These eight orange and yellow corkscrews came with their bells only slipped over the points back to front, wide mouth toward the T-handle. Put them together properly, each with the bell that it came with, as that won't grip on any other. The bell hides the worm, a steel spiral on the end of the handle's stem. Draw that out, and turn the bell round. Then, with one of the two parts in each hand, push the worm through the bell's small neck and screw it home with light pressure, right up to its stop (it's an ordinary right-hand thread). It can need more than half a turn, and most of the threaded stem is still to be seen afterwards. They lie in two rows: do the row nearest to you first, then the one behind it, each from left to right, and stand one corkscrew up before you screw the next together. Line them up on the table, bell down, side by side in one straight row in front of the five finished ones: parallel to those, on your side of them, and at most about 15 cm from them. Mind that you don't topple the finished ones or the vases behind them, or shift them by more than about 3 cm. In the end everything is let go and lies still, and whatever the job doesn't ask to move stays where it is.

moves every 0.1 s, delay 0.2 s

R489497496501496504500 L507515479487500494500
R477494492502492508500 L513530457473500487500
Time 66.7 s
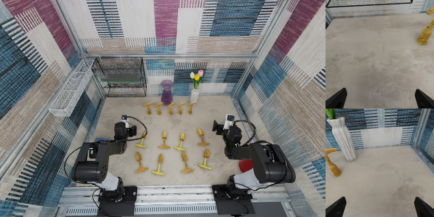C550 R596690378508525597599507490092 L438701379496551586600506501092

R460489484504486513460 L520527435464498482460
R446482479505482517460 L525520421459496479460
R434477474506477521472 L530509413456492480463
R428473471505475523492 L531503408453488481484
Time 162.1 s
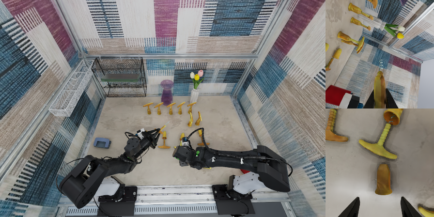C550 R532706325493590544599501513054 L495673353569502572470410531012

R504501500
hold
hold
hold
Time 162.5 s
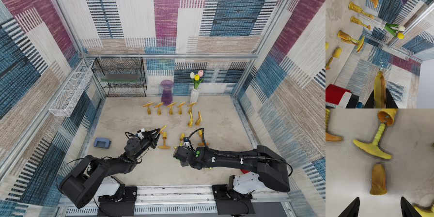C550 R534707326496589545599498513054 L495673353570502572470410532012

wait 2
R491514510500499503500
R483529521501498505500
R486534522501498504500
R490530519500499504500
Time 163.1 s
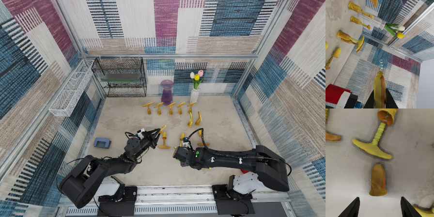C550 R533711327497589545599497513054 L495672353570501572470410531012

R490516513500498505500
R492511509500499504500
R494507506500499504460
R497507502499499502460
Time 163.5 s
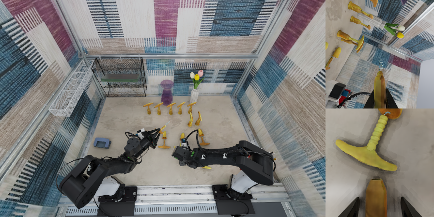C550 R532719331497589545599497513054 L495672353570501572470410531012

R501507501498499501465
R503507499497499499472
R503507499497500499472
R503507499497500500472
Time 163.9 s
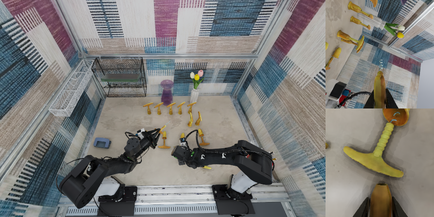C550 R531719332495588547599499514029 L495672353570501572470410531012

R503507499497500500490
R503507498497500499490
R503507498496500499490
R503507497496500499490
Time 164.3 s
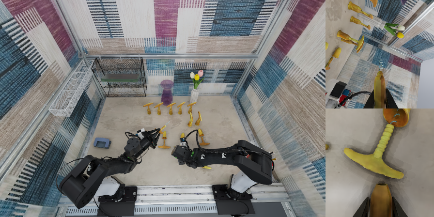C550 R531719332494588547599499514029 L495672353570501572470410531012

R509497493494497495490
R515488488491494491490
R506469495491486493490
R493450503493479499490
R481447515495470504490
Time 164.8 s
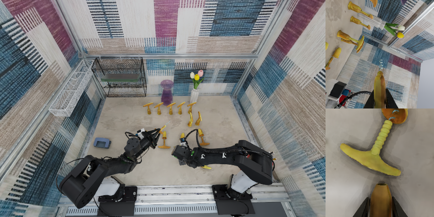C550 R534718330499591541598492518029 L495672353570501572470410531012

R478454519496463505490
R482466521497454503490
R482469522499448504490
R477463527505441508490
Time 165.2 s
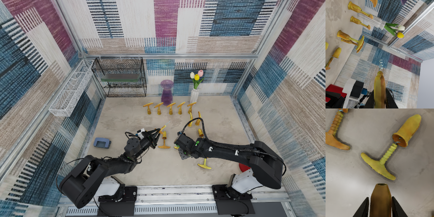C550 R531706337486593535589496545029 L495672353570501572470410531012

R473459531511436511490
R471456535519433513490
R470455538525431515490
R470453540533432516490
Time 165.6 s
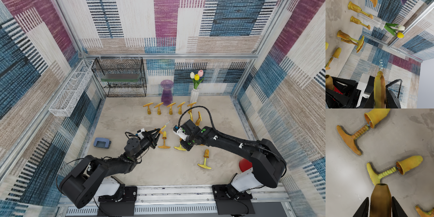C550 R529699346469591527562498579029 L495672353570501572470410531012

R470450542539433518490
R472449541545437518490
R473449541549441518490
R476451537550448517490
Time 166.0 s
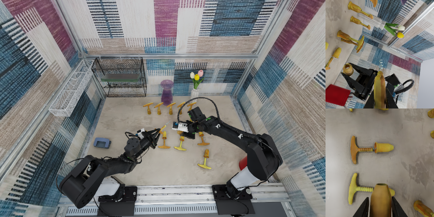C550 R524689361442579522503475597029 L495672353570501572470410531012

R477452535549453516490
R480455531546461515490
R482457529543468514490
R483463519534476511490
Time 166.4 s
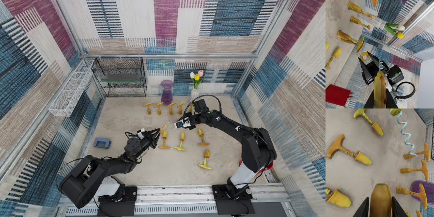C550 R520682372425563522469438572029 L495672353570501572470410531012

R481467511527483510490
R480472500518487508490
R480476492512490507490
R483481490507492506490
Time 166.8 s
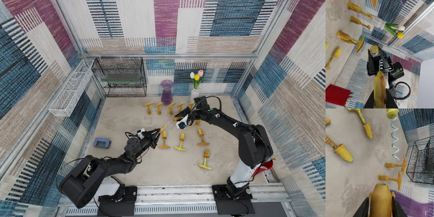C550 R518677377419554524462421548029 L495672353570501572470410531012

R486483490505494506490
R491482493504495506490
R494482495504496506490
R494480496504496506490
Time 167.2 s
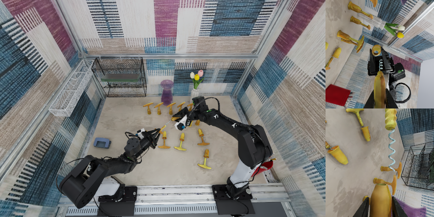C550 R515678375418553522461420545029 L495672353570501572470410531012

R494480496504496505490
R494480496504496505490
R494481496504496505490
R495482497504497504490
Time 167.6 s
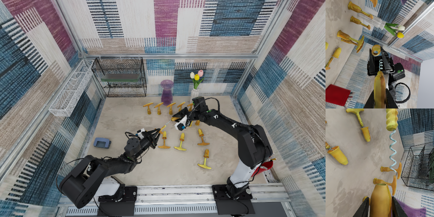C550 R515677375417552522461419544029 L495672353570501572470410531012

R497487498503498503490
R498492500
R499497501
R500499502
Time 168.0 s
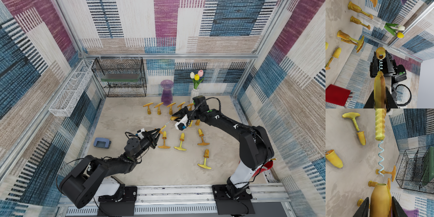C550 R514673374415548521463416541029 L495672353570501572470410531012

R500500502
hold
hold
hold
hold
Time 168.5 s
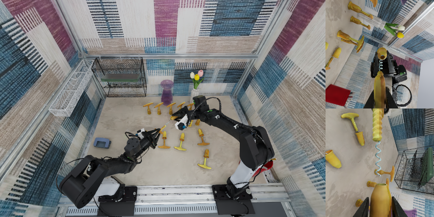C550 R514672374415547521463416540029 L495672353570501572470410531012

R500502501
R500502501
R500502501
R500503500
R501503500
R500503500
R501503500
R501503500
R500503500
R500504499499499500490
R500505497499497500490
R498506496498495501490
R497507494498493501490
R497506495497494501490
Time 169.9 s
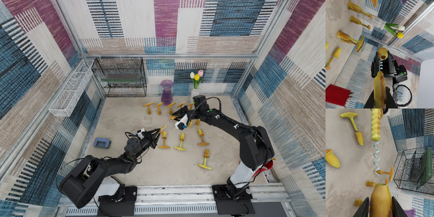C550 R514672374414547521463416539029 L495672353570501572470410531012

R499504496498496501490
R500502497498497501490
R500501497498498501490
R500501498
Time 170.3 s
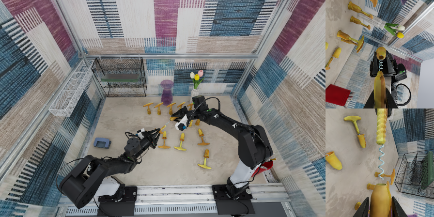C550 R513673373414547517462416538029 L495672353570501572470410531012

R500501498
hold
hold
hold
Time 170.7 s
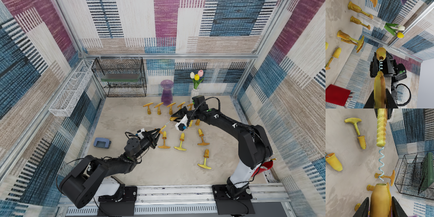C550 R513673372413547516462416539029 L495672353570501572470410531012

hold
hold
hold
R498500499500499500490
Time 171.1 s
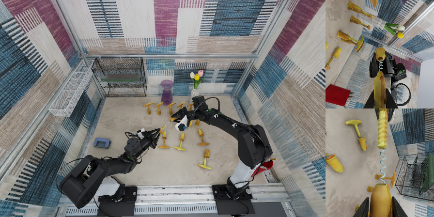C550 R512673372413547514462416539029 L495672353570501572470410531012

R495500497
R495500496500498500490
R494500494
R492500492500497500490
R491500492
R491500492
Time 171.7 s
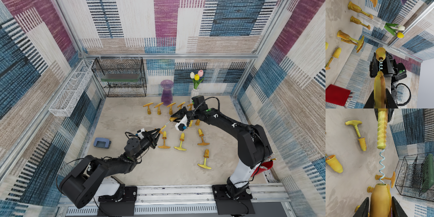C550 R512673371413547514461416539029 L495672353570501572470410531012

R491500492500497500490
R492500492
R492500492
R491500492500497500490
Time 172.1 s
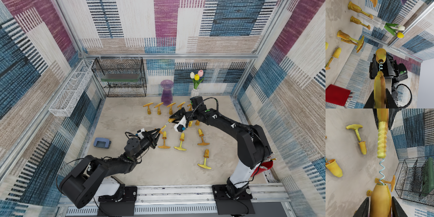C550 R509673370412547511460416538029 L495672353570501572470410531012

R492500492
R492500492
R492500492500497500490
R492501492
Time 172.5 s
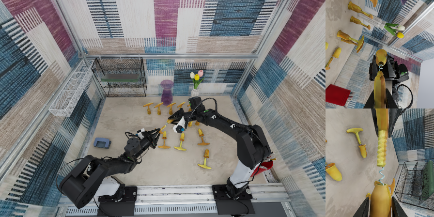C550 R508673368412547510460416537029 L495672353570501572470410531012

R492501491
R491501491500497500490
R492501492
R492501492
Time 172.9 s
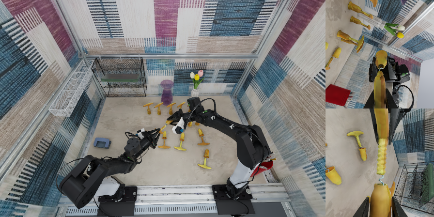C550 R506673366412547507459416536029 L495672353569502572470410531012

R492501491501497500490
R492501492
R492501492
R490501490500497500490
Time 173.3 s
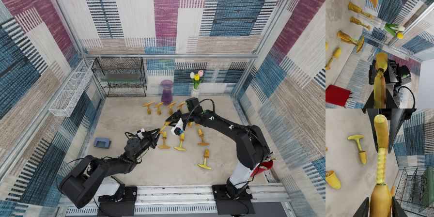C550 R504673364412546506458416535029 L495673353569502572470410531012

R489501488500497500490
R500500500500500500490
hold
hold
hold
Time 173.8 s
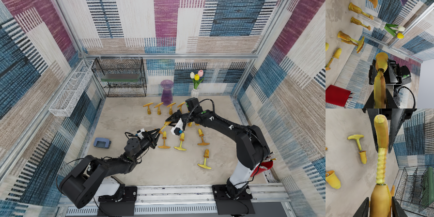C550 R504673364412547506458416535029 L495673353569502572470410531012

R496500496500499500490 L501499500504501504490
R493500492500498500490 L501499500507501507490
R491500490500497500490 L501499500517501518490
R490500488500496500490 L501499500525500527490
R490500489500496500490 L501499499531501534490
R490500489500496500490 L501499499535501537490
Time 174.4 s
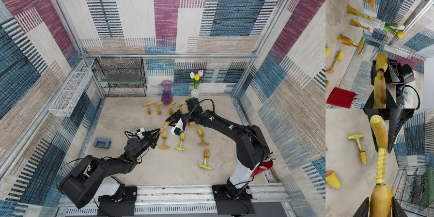C550 R504673364412547506458416535029 L494673353569502572478405523012

R490500489500496500490 L501499500536500539490
R491500488499497500490 L502499499537501540490
R491500489499497500490 L501500500537501541490
R492500490499497500490 L501500500537500541490
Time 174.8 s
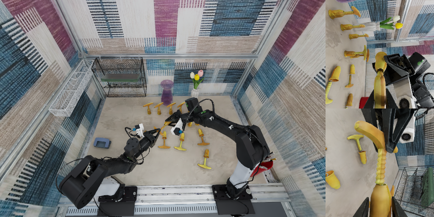C550 R503673364412547506458416534029 L494672353569502572515402487012

R494500491499497501490 L502500499537501541490
R495499492499497501490 L502499499537501541490
R496499493 L501500500537500541490
R496499493 L501500500537501541490
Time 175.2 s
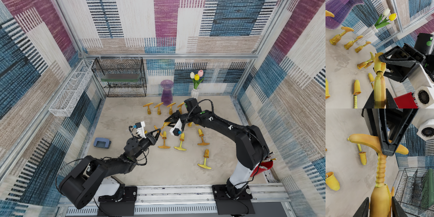C550 R503673364412547506457416534029 L494672353569502572549425456012

R496499493 L501500501538500541490
R497499493 L501499501538500541490
R497499493 L502499500538501541490
R497499493499498501490 L501500501537500541490
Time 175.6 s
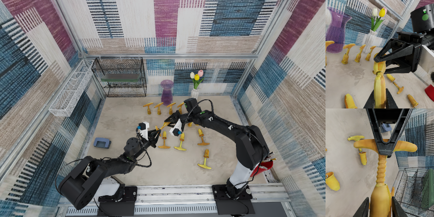C550 R502673364412548506457416534029 L495672352569502572569467435012

R497499493498498501490 L501500501538500541490
R498500493498498501490 L502500500538501542490
R499501492497498501490 L502501500539501543490
R500500500500500500490 L500500500500500500490
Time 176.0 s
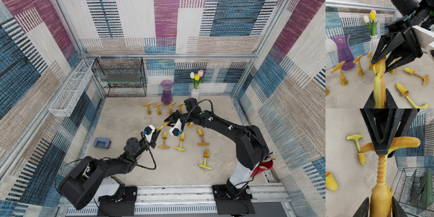C550 R502673364412546507458415532029 L494671353568501573572515432012

R500500500500500500490 L500500500500500500490
R501502499 L501502499497501498490
R501502499
R501502499 L501502500
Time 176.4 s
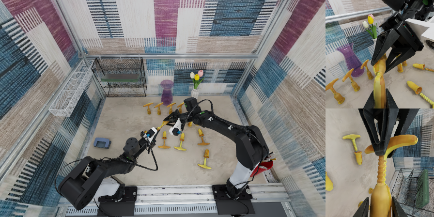C550 R501672364411545507459414530029 L494671353568500574571526435012

R497495497495497506490 L501502500500500501508
R492488494492493513490
R491491496483489522490
R490494496476486529490 L502502499
R494510495473487525490 L504504497
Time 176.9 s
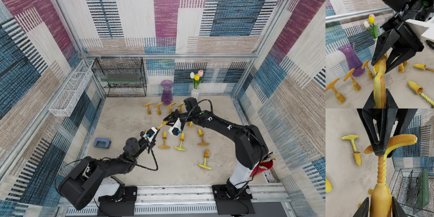C550 R500672365409540504463413533029 L493670353566499575572527436013

R498520495475490518490 L505504497498503501500
R501511496484494511490 L505503497499503501500
R504503497490497507490 L505500497
R505498498495499504490 L505496498501503499490
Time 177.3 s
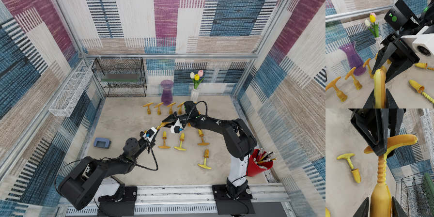C550 R498679365403520488477417551029 L493672353566502575572526436013

R505497499497499503490 L505497498
R505498499497499502490 L505498498
R505499499497499501490 L504499498
R505499499497499501490 L505499498
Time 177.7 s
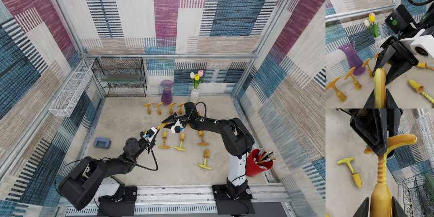C550 R498678365402517487478418553029 L493671353566501575572527436012

R505499499497499501516 L505499498
R505499499497499501516 L504499498
R505499499497499501515 L504499498
R507502509499504499500 L502499500
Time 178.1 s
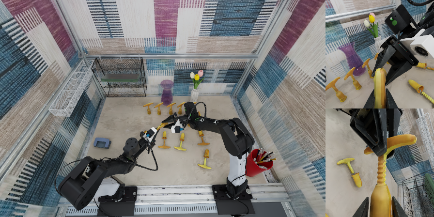C550 R497678362403515482477418553043 L493671353568501574571527435012

R508504515500507498500
R506505513501507498500
R526505514496508496500 L499512502494498502490
R544505513490509493500 L498524502488498505490
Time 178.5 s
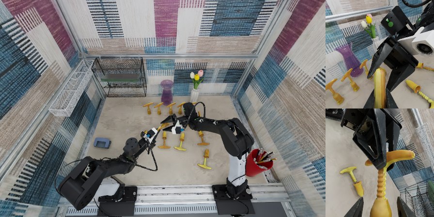C550 R497677361403514480477419554044 L494671352569501573570527434012

R544504506482512490500 L488538504476493508490
R534500495478512488500 L477546505466488510490
R523502483471513486492 L462540507457480511490
R520509479463516482492 L450540509450474512490
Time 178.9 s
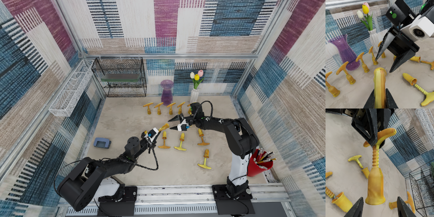C550 R511681365402520490479431569044 L494677352567515572569521431012

R526516478456522478495 L439541511443467513490
R531519477451526476500 L434546508438463514490
R536520474448532474500 L432548506436461515490
R541522473446536472500 L432547504437461516490
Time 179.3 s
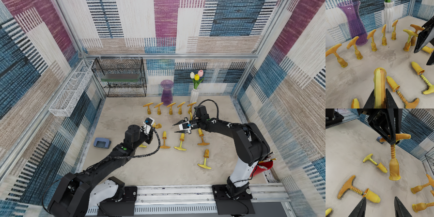C550 R516684358406534495483466593037 L482677362546550574585500447012

R544523471445541470500 L436543509444464515490
R547524470445544469500 L441537513451467514490
R549526469447548468500 L451534526463475511490
R551526467449551468500 L460530539473481509490
